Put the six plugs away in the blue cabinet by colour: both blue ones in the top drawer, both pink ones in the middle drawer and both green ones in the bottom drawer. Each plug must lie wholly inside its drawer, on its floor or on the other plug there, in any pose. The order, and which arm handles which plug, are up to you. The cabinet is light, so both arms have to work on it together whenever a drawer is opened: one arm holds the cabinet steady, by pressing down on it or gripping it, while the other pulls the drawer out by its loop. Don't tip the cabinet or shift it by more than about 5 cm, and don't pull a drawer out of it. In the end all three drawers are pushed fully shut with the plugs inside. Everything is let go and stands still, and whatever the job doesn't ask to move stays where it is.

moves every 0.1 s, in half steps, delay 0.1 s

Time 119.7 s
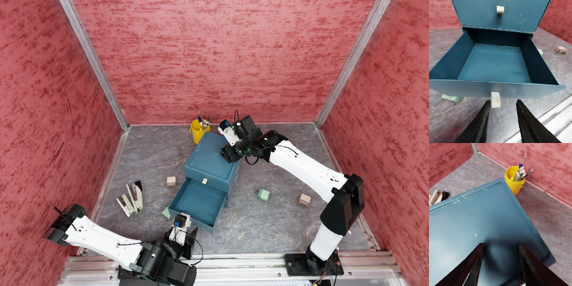C550 R514665377458576549576499565054 L481694311538547580592491462039

R514554485481502487500 L478498517515498514500
R514554485481502487500 L480498516514498513500
R513524488484502488500 L479488506512498513500
R510494491486502489500 L480478495508498512500
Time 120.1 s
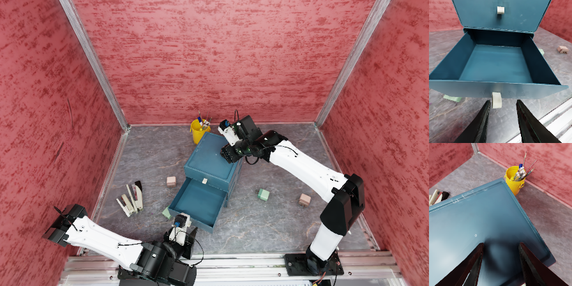C550 R514665377458576549576499565054 L480694312536546581592494462039

R509466495490504493500 L483468484503496510500
R509462495494504495500 L490466486499494502500
R533452486498514499500 L489454499492488507500
R555442482500526500500 L488442510483482513500
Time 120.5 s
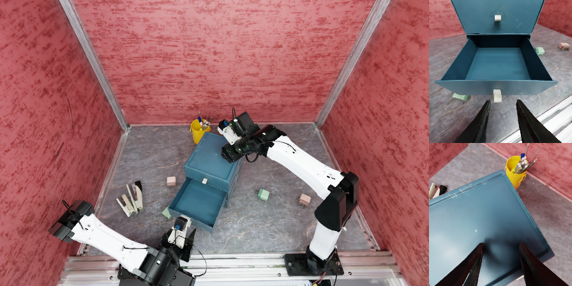C550 R515665375463582543576500565054 L479691309534547582592500462039

R565436479502530501500 L492438509478484517500
R581444472502538501500 L476450511473486522500
R592458471502542501500 L458470512471488529500
R590472473504542501500 L448480515469488530500
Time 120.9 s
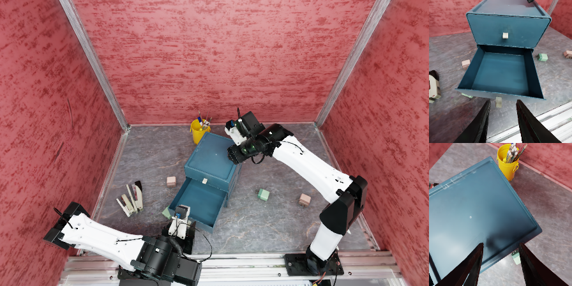C550 R523664370471586542583501556054 L479680312524554580596499473039

R585480477507542502500 L439484514466490525500
R582486480507542504500 L433490513464490521500
R578490481509542503500 L431492512464492519500
R575486486512542505506 L428502511465496516500
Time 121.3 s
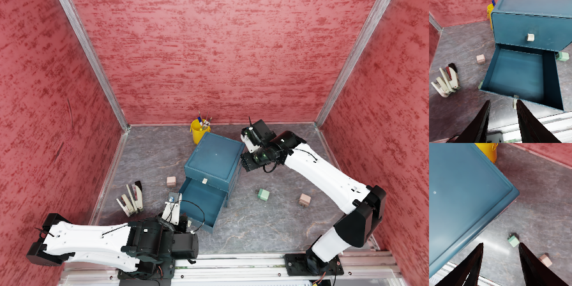C550 R537668363483589541592499540054 L469676317509566574599503485039

R573484487512542507506 L426508509466500512500
R574488489512542507500 L426516509467504508500
R554480499514532506500 L459514502474512503500
R551482497514530506500 L474520505479522498500
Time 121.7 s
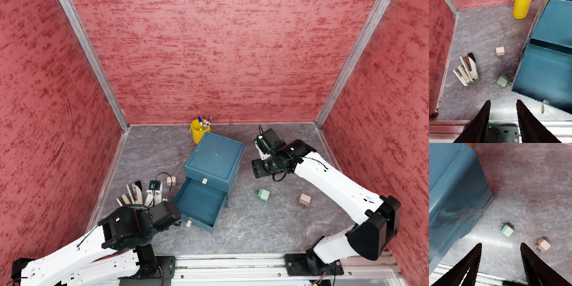C550 R549673358492591540597498523059 L451676321494576565600507501039

R555486496514532506500 L480528510483530492500
R568496490512536507500 L460532520486520487500
R550484500514530506500 L491518519494532487500
R551486502516530506506 L508522529498544486500
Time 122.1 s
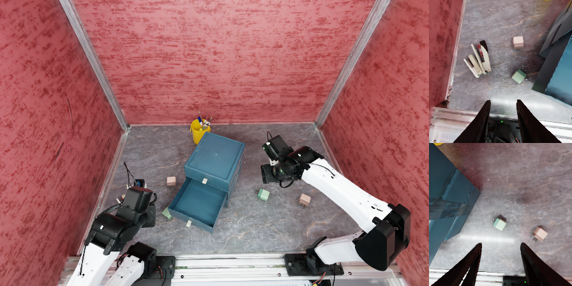C550 R558678353499593538600497509059 L438681320488584553599508510039

R554492501514532506506 L507530538504544484500
R571504492512536505500 L479544542504530484500
R549488504516528506500 L495526539509532489500
R547490505518528505500 L514520542514536492500
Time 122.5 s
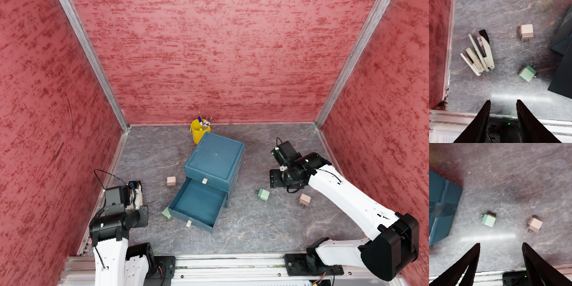C550 R568683349505594534600497494064 L432689321494588546600504507039

R551496504516530504500 L524518539519532494500
R568508497514534504500 L518532532519520494500
R550494506516526504500 L515520529517514495500
R547496509518526505506 L511500530520510496500
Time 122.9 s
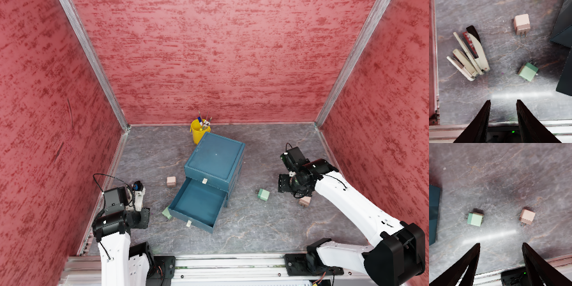C550 R578688345510595529598496480064 L433697322500589546600502496039

R549500511518526505506 L510484533520508496500
R564514504516532504500 L508482529518508497500
R545502512516524504500 L511486524515508495500
R539506518518520505500 L511486522515508495500
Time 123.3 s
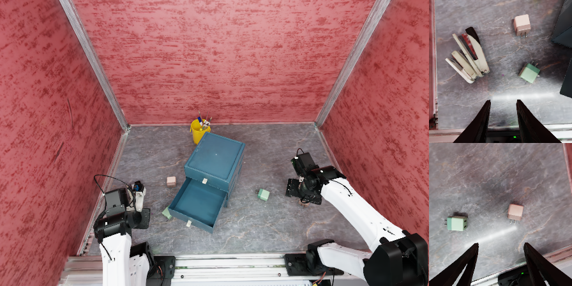C550 R587694340515596525594494466069 L433697323500588548600503495039

R536510525518518505500 L510488520513508494500
R542518521518520505500 L508492514507504496500
R535510527520516503500 L504496507
R522496533521508502500
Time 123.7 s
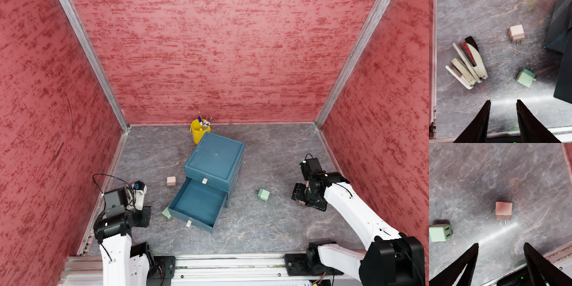C550 R594701338516597520589494454069 L434695326503585553600501492039

R514492540523502501500
R510492543523500500500
R508496541521500500500
R508494541520498498500
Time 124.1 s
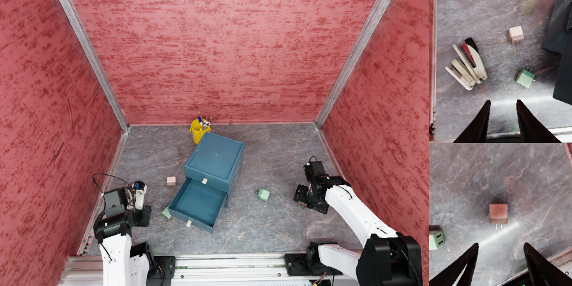C550 R597705338516597520587496451069 L434695326504585553600501492039

R508494541518498499500
R508492541518498499500
R508492541518500499500
R507492540518500499500
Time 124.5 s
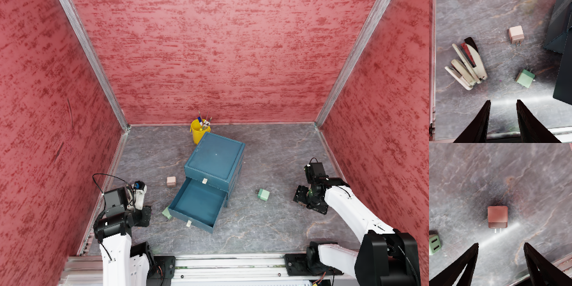C550 R598708338515597521587497450069 L434695326504585553600501492039

R507488538518498497500
R504482536518498497500
R504478536518498497500
R504476534518498497500
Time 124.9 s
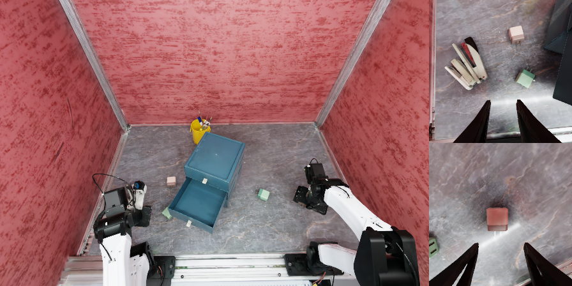C550 R598709339515597521586497450069 L434695326504585553600500492039

R504478534516498497500
R503478532516498497500
R505478530514498498500
R503480524512500499500
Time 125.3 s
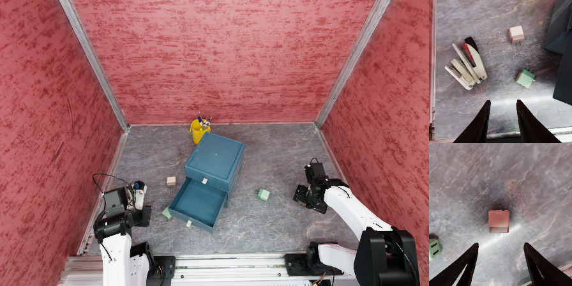C550 R598709341515596523587498450069 L434695326504585553600500492039

R503482518510500497500
R502484514508500498500
R501488510
R502492506
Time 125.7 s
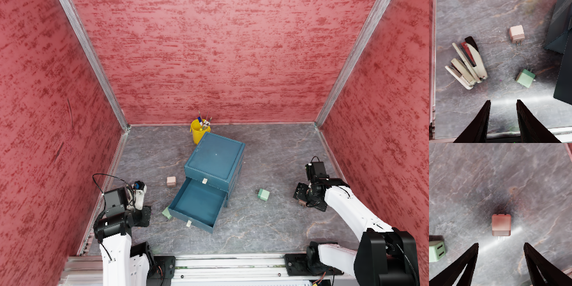C550 R598707343515595527587500451069 L434696326503585553600501492039

hold
hold
hold
hold
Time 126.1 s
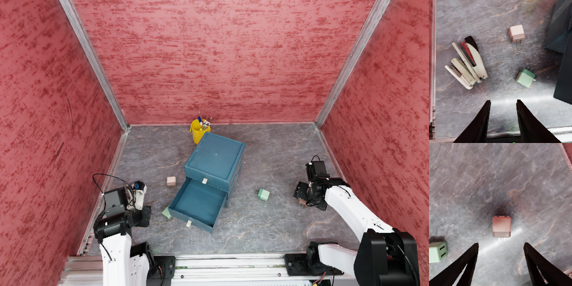C550 R599706344516595528587500450069 L434696326503585552600501492039

hold
R502516501
R506532507500502500500
R508548512
R509562510
R510562505
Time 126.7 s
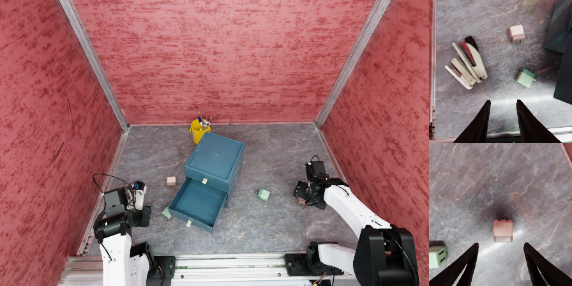C550 R599709346517594529587500450069 L434696326503585552600501492039

R509550508
R506538507
R505534503
R504534499
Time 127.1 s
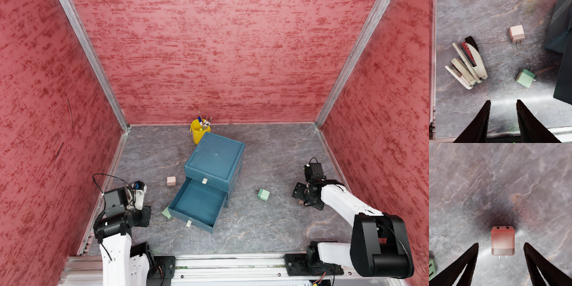C550 R600714348517594530586500450069 L434695326503585552600501492039

R505538494
R502538493495502504500
R502538493495502504500
R502534491495500504500
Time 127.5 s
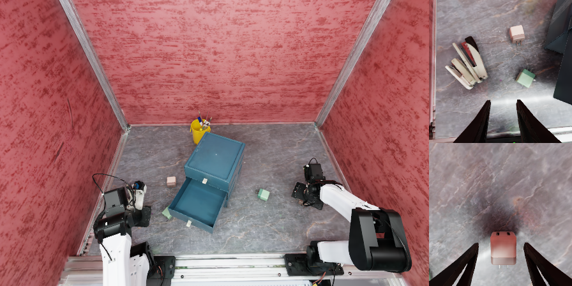C550 R601717349518594530586500450069 L434695326503585553600501492039

R500530487495500504500
R498526486495500504500
R495522485493500504500
R495522485493500504500
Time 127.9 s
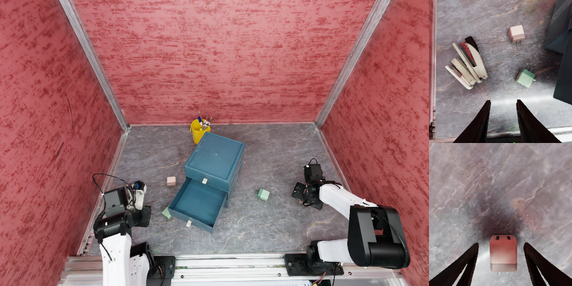C550 R602718350518593531586500449069 L434695326503585553600501492039

R495522483493500504500
R497522482493500504500
R495520485493500504500
R497512490
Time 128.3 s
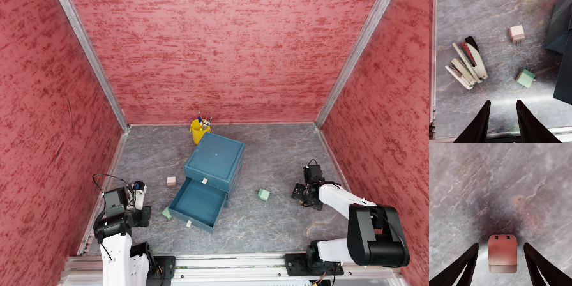C550 R602720349518594529586500449069 L434695326503585553600501492039

R497506497
hold
hold
hold
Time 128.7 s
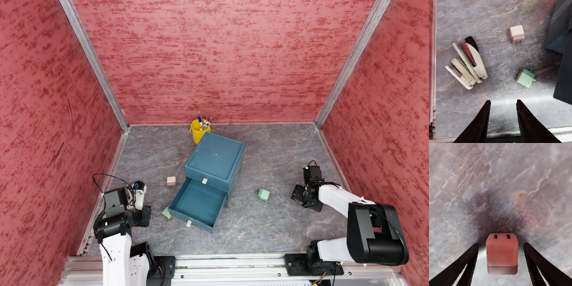C550 R601721348516595528586500449069 L434695326503585553600501492039

hold
R502500499500500500460
R502500499500500500460
R500500500500500500460
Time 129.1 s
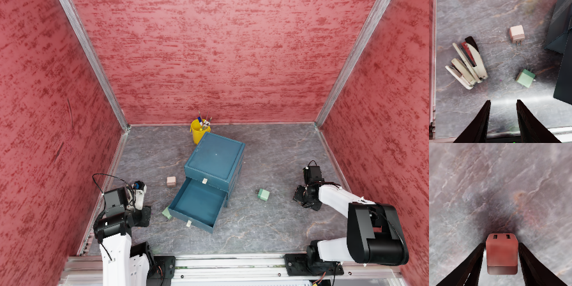C550 R601721348516595528586500449046 L434695326503585553600501492039

R500500500500500500460
R499500498500500500460
R499500498500500500460
R492476494500498500490
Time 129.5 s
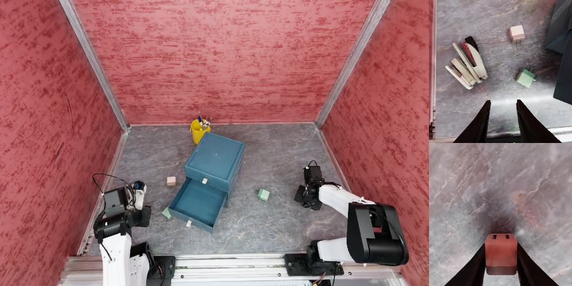C550 R601721348516595528586500449040 L434695326503585553600501492039

R485454490
R453422481499486498490
R423398479501478498490
R398390474499470498490
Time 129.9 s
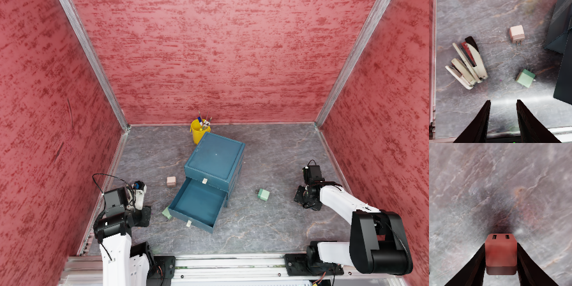C550 R597715346514595528589500454040 L434695326503585553600501492039

R396400460494472495490
R413424453492478494490
R428438454491482492490
R440446459493486492490
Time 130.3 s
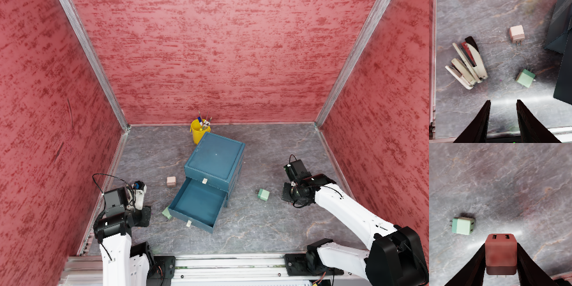C550 R578701343507595531597501474040 L434695326503585553600501492039

R461454474498492492490
R456456479500492494490
R452458479498488494490
R436452479500482494490
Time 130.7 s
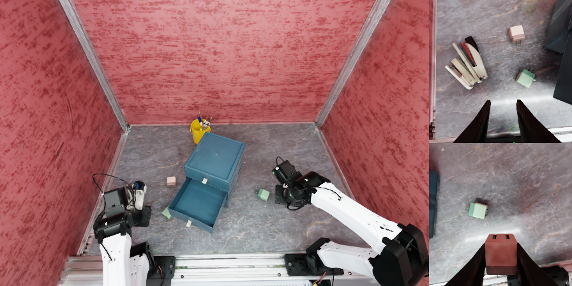C550 R569696338505595529599499484040 L434695326503585553600501492039

R450458486501488496490
R450460486503488495490
R447460484502486493490
R432454480502480493490
